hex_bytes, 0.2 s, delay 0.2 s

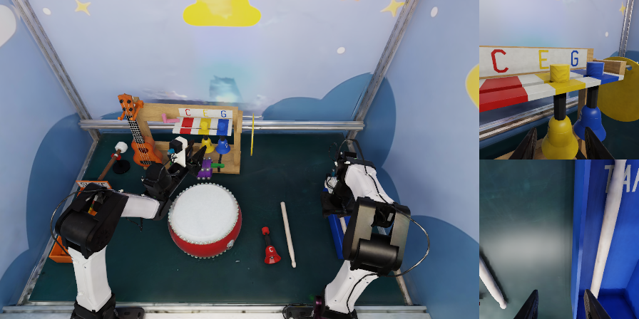R 315 808 431, 0 100 -3, 100 0 -2, 45. L -134 670 611, 51 -18 84, 85 1 -52, 48. Camera 893, 1 77 64, 100 -1 0

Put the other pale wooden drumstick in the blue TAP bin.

7CD6EF8258137F17B78738008008008008008007EC
